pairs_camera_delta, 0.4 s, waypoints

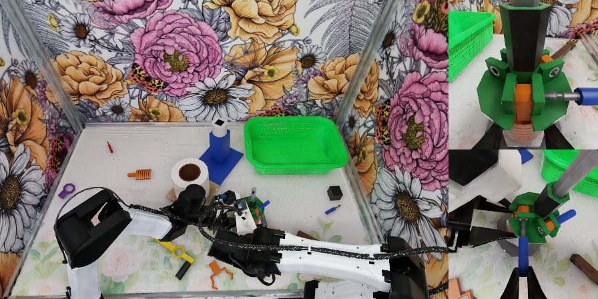R 72 229 769, 5 -8 100, 96 -27 -7, 10. L 50 207 861, 92 9 37, 19 75 -64, 43. Camera 876, 0 -65 -76

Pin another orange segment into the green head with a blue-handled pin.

R: position x=+0 y=-3 z=+2 rotation rx=+0.0 ry=-0.1 rz=+0.0 grip=-10 | L: position x=+0 y=+0 z=+0 grip=-43
